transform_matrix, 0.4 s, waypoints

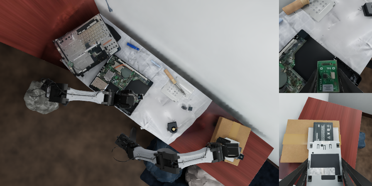R 344 -748 136, 13 -56 -82, -96 -27 3, 75. L 274 -133 70, 35 -40 -85, -76 -65 0, 50. Camera 282 -170 1265, 3 2 -100, 59 -81 0
right matrix: 0.236 -0.963 0.130 0.344 -0.787 -0.268 -0.555 -0.748 0.570 0.029 -0.821 0.136; gripper: 0.075
left matrix: 0.551 -0.759 0.346 0.274 -0.647 -0.651 -0.398 -0.133 0.527 -0.004 -0.850 0.070; gripper: 0.050

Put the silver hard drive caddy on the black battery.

right matrix: 0.228 -0.961 0.156 0.364 -0.772 -0.276 -0.572 -0.803 0.593 0.010 -0.805 0.128; gripper: 0.059
left matrix: 0.463 -0.815 0.349 0.255 -0.657 -0.580 -0.482 -0.244 0.595 -0.006 -0.804 0.068; gripper: 0.036
